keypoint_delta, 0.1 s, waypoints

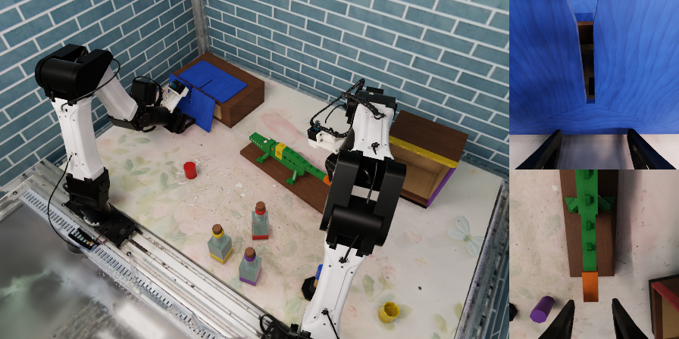R 204 696 532, -13 99 12, 69 0 73, 40. L -230 797 851, 53 58 62, 75 1 -66, 69. Camera 817, 0 78 62, 100 0 0

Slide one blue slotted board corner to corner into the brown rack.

R500500500499501502499500501 L502504499504501494498502501
